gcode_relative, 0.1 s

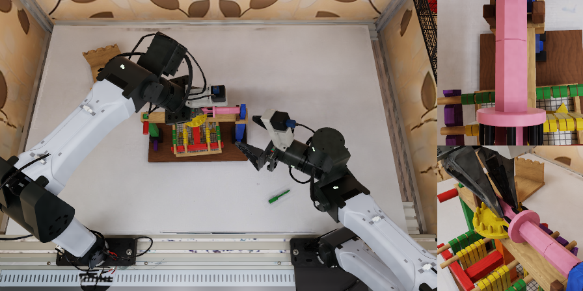R 261 -86 217, 52 84 -19, 84 -54 -9, 75. L 326 30 201, 14 -50 -86, -99 -2 -15, 16. Camera 7 -18 856, 33 0 -94, 0 -100 0

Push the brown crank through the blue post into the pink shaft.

T1 G91 G1 X0.0 Y0.0 Z0.0 A0.0 B0.0 C0.0 S74.8
T2 G91 G1 X-0.2 Y0.5 Z0.0 A0.0 B0.0 C0.0 S0.0
